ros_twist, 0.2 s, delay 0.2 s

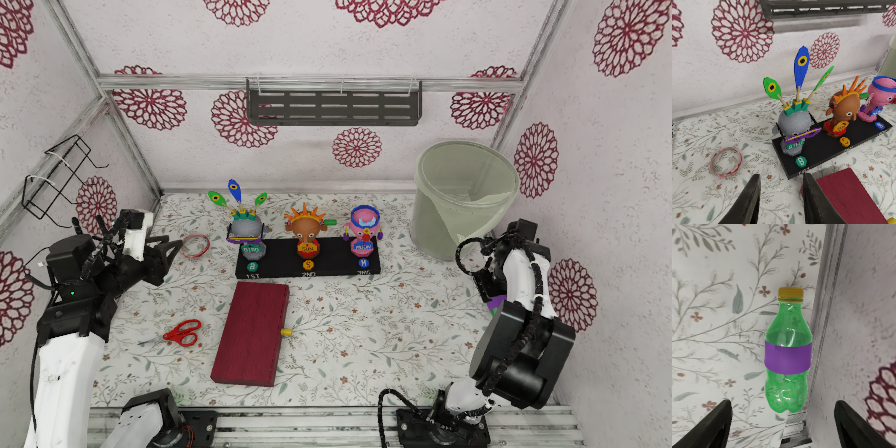R 280 -484 124, 16 -29 -94, 11 -95 31, 74. L 298 286 306, 87 -37 -34, -39 -92 1, 30. Camera -134 -58 887, 64 -1 -77, -1 -100 1

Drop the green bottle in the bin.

right_twist: {linear: {x: 0.005, y: -0.021, z: -0.017}, angular: {x: -0.02, y: 0.01, z: -0.05}}
right_gripper: {position: 0.074}
left_twist: {linear: {x: 0.000, y: 0.000, z: 0.000}, angular: {x: 0.00, y: 0.00, z: 0.00}}
left_gripper: {position: 0.030}
